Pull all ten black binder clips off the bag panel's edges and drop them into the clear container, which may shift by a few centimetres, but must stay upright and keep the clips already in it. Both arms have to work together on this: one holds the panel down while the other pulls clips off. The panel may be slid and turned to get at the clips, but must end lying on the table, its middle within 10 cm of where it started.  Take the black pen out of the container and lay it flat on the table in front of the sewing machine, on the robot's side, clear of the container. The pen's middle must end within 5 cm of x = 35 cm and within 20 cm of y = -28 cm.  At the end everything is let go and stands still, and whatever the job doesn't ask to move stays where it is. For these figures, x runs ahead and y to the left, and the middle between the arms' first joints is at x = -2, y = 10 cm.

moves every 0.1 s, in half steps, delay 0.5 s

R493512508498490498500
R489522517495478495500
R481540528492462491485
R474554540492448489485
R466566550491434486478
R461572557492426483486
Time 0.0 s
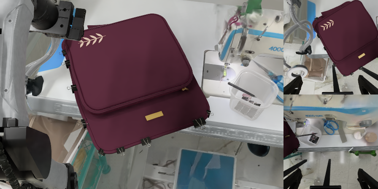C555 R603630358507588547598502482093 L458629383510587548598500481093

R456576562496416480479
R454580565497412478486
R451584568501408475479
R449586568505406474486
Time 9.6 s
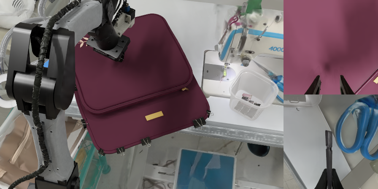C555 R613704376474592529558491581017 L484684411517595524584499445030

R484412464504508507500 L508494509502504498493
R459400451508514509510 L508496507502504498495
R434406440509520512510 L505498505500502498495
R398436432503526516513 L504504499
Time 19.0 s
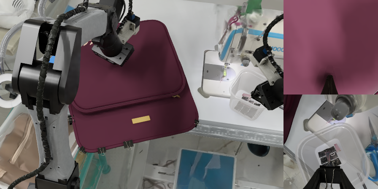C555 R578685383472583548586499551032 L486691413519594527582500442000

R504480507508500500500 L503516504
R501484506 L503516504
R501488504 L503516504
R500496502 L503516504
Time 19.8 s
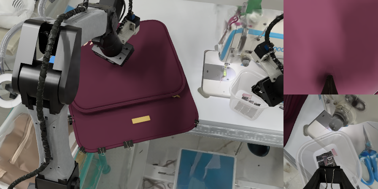C555 R578681385472580553585495553032 L486691413519594527582500442000

R496540511 L503516504
R493554508 L503516504
R494554501492502500516 L503516504
R495544497492502500516 L503516504
R497526495492502500511 L503516504
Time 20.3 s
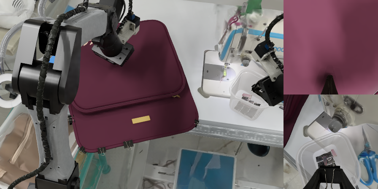C555 R578681386472579555585494552032 L486691413519594527582500442000

R498518490492502500500 L503516504
R501500484490502500500 L503516504
R504482479490502500500 L503516504
R497446468492498500500 L503516504
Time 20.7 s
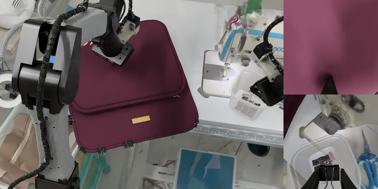C555 R578684388472578556585493553046 L486691413519594527582500442000

R488414462493494497500 L503516504
R459430439491488494500 L503516504
R432466418484482491500 L503516504
R402526394475476489495 L503516504
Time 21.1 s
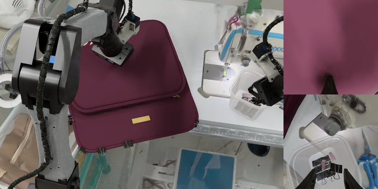C555 R578684387472579554585494553047 L486691413519594527582500442000

R394566385472474485495 L503516504
R401602388470474484495 L503516504
R410612404474474483500 L503516504
R434616440476474485500 L503516504
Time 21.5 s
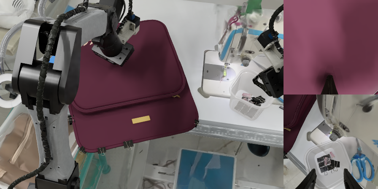C555 R573668383470577556582490557047 L486691413519594527582500442000

R450614468481472490500 L503516504
R478610505484470493500 L503516504
R496606521485466497500 L503516504
R500570518490472502500 L503516504
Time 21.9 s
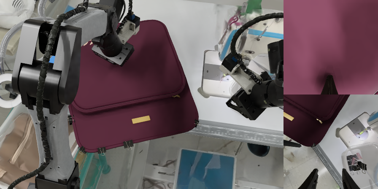C555 R553678366464584541567493574041 L486691413519594527582500442000

R499532513496482503500 L503516504
R491502508503488504500 L503516504
R491498504502492502500 L503516504
R495504497 L503516504
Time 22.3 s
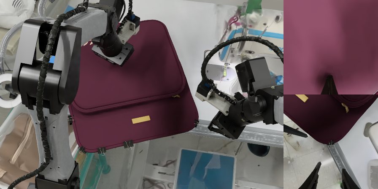C555 R547695364462589526555499584041 L486691413519594527582500442000

R497508495 L503516504
R499508494 L503516504
R499508494 L503516504
R501508496 L503516504
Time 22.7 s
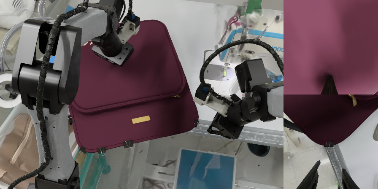C555 R547698366460589523549500587041 L486691413519594527582500442000

R501506496 L503516504
R501504496 L503516504
L503516504
L503516504
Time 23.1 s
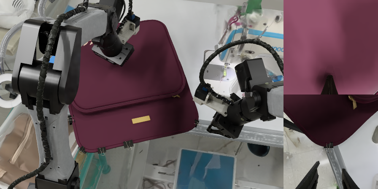C555 R547698366459588523548500588041 L486691413519594527582500442000

R491506504 L503516504
R479512508 L503516504
R468520515 L503516504
R462522522 L503516504
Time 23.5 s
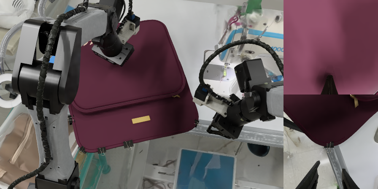C555 R547699366459589522548500588041 L486691413519594527582500442000

R465520530 L503516504
R470516531506506499500 L503516504
R480518529506506499500 L503516504
R487520525506506499500 L503516504
R496520519506506499500 L503516504
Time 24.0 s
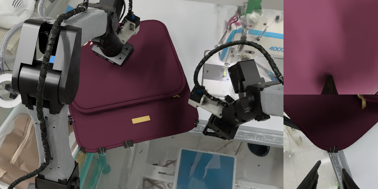C555 R543702366459589518546503589041 L486691413519594527582500442000

R499514516505506497500 L503516504
R501510516507506496495 L503516504
R503510516507506496495 L503516504
R505510515505506497490 L503516504
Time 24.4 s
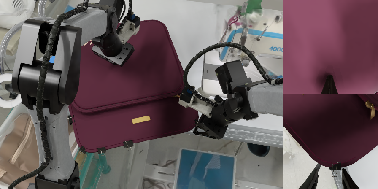C555 R538705368458589518546504589041 L486691413519594527582500442000

R505510513505506497490 L503516504
R506510509505504495490 L503516504
R503508505504504497490 L503516504
R502508502502502498490 L503516504
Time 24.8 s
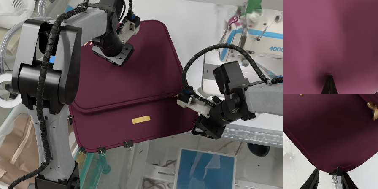C555 R538706369457589518546504589036 L486691413519594527582500442000

R502508500500500498490 L502516502
R502508498500500498491 L502516502
R502508498500500498495 L502516502
R502508498500500498495 L502516502
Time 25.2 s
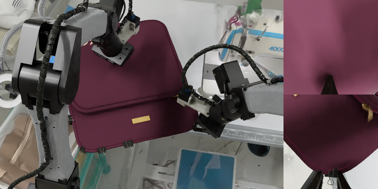C555 R538706370459589521548501588021 L486691413519594527582500442000

R502508498500500498495 L502516502
R501508496500500498505 L502516502
R507502494 L502516502
R512496491 L502516502
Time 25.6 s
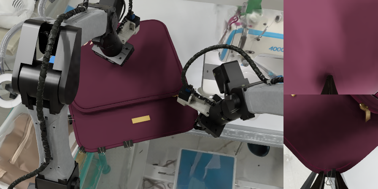C555 R538706371459589521548501588018 L486691413519594527582500442000

R521494485 L502516502
R530494479 L502518502
R541492471 L502518502
R552490465 L502516502
R551486463495498497500 L502518502
R539480469 L502518502
R528444468504506499500 L502518502
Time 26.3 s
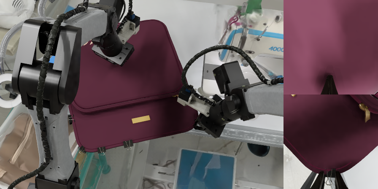C555 R538706370458588522548501588018 L486691413519594527582500442000

R524414460508516500500 L502516502
R538378476511526502500 L502518502
R554362495509536504500 L502516502
R577372516501538506500 L502518502
